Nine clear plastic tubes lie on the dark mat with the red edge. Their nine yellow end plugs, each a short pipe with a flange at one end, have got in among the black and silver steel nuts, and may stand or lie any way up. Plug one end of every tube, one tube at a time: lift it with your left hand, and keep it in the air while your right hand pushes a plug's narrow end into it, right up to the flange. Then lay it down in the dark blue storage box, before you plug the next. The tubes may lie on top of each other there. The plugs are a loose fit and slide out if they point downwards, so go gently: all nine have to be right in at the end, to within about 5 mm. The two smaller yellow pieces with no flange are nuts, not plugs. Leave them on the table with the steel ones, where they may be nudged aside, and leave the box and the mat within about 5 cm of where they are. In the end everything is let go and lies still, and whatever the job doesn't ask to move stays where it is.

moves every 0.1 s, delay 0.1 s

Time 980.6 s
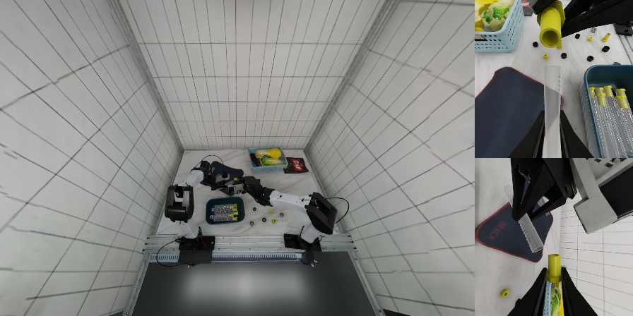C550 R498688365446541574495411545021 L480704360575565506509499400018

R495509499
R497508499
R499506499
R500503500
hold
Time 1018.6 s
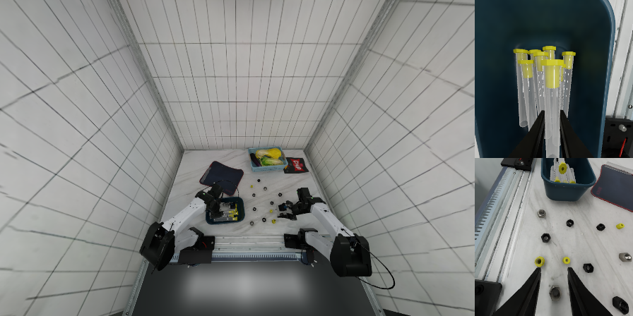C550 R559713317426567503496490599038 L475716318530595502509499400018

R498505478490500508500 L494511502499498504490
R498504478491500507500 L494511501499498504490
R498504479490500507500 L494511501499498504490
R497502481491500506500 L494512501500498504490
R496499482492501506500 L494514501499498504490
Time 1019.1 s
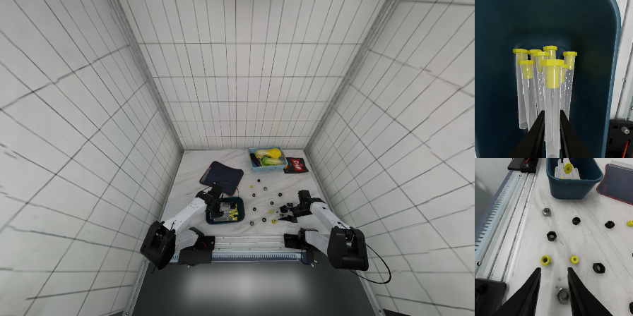C550 R560716314424565499495495600038 L476717318530595502509499400018

R495497484493501505500 L494512501499498504490
R495497484493501505500 L494510501500498504490
R495497484493501505500 L494509501500498504490
R495497485493502505500 L494509501500498504490
R496497486493501505500 L494508501500498504490
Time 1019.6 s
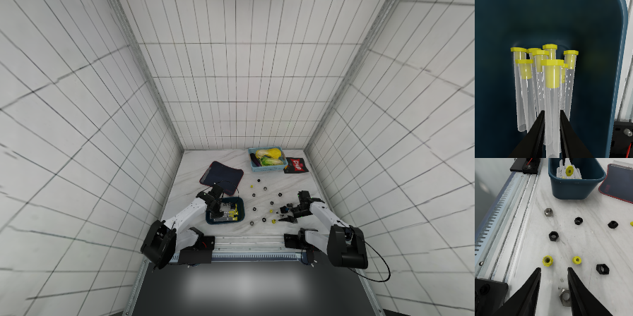C550 R560716313423563498494496600038 L476718318530595502509499400018

R497497491495501503500 L494508501499498504490
R498498495497501502500 L495507500499498503490
R499499497 L496505500
L498502500
hold
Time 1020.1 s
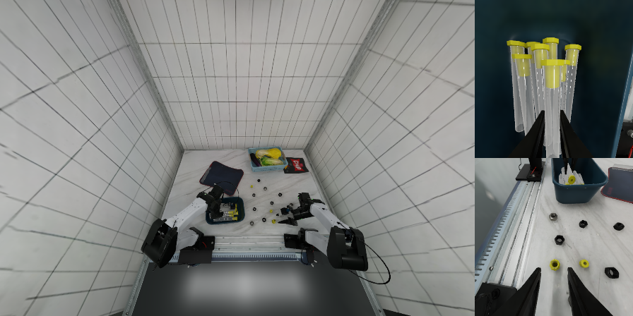C550 R559715310420560496495501600038 L474720318527596502510499401018

hold
hold
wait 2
R498509501
R496517501
R496517502
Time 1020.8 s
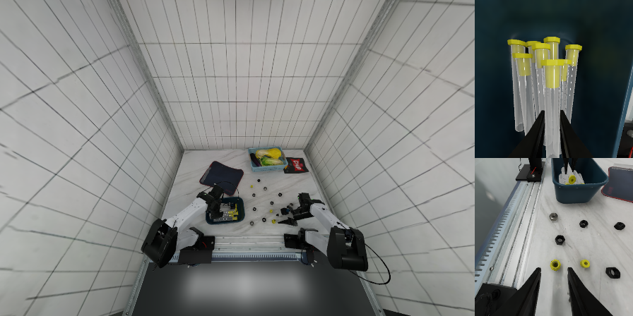C550 R559716309420560496496501600038 L474720319527596502511499401018

R496516505
R496515508
R496515506
R495513506
R495510507
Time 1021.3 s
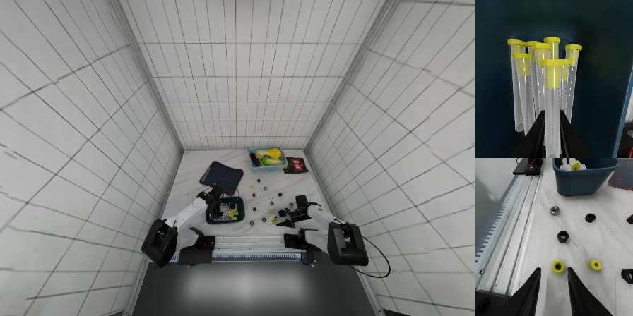C550 R557723309421561495496503600038 L474720319527596502511499401018

R495509507
R496508506
R496507506
R495507505
R495505505
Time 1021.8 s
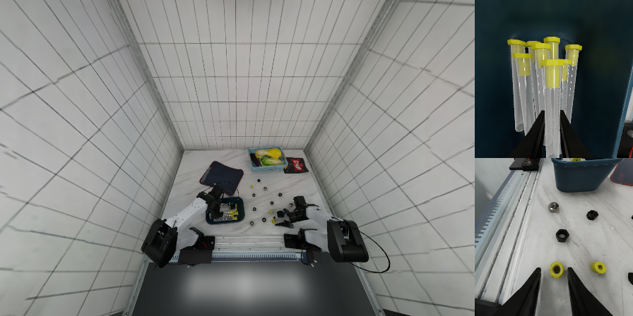C550 R556726309421561496497502600038 L474720319527596502511499401018

R497503504
R498501505
R498501504
R498501503
R498501502
